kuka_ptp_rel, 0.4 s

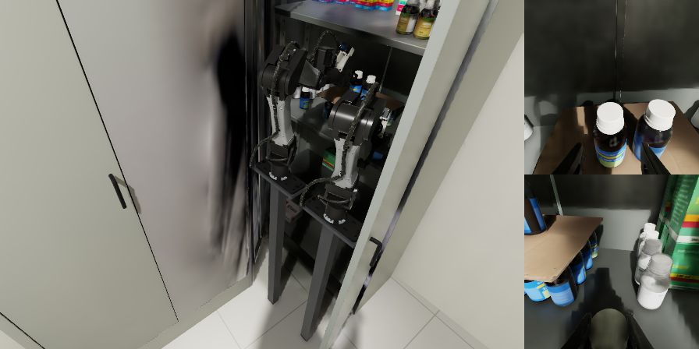R joints 18 75 8 56 8 1, 330 -41 104, 97 17 -19, 18 -98 1, 29. L joints 18 78 44 23 23 4, 426 198 219, 98 -9 -18, -9 -100 1, 49. Camera -564 -450 696, 48 58 -66, 77 -64 0

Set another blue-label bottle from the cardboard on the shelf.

R: PTP_REL {A1 -0.09, A2 -0.23, A3 0.00, A4 -0.31, A5 -0.15, A6 0.00}
R: GRIP(0.0)
L: PTP_REL {A1 -2.12, A2 6.35, A3 4.75, A4 1.23, A5 -2.29, A6 -0.63}
L: GRIP(49.9)
